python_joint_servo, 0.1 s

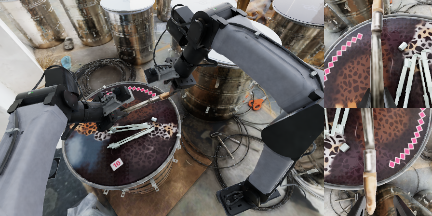R joints 18 108 117 -81 -16 -76, 374 -52 549, 19 36 -91, 97 8 24, 44. L joints -1 90 81 -60 41 79, 345 119 516, 25 -66 -71, -97 -14 -22, 18. Camera 56 61 922, 54 -14 -83, -30 -95 -3
right.servo_j([0.322, 1.887, 2.050, -1.409, -0.271, -1.334])
right.gripper.move(0.044)
left.servo_j([-0.011, 1.577, 1.415, -1.039, 0.720, 1.371])
left.gripper.move(0.018)

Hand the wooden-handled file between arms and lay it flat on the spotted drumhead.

right.servo_j([0.128, 1.688, 1.810, -1.443, -0.321, -1.275])
left.servo_j([0.044, 1.616, 1.498, -1.111, 0.765, 1.428])
left.gripper.move(0.000)
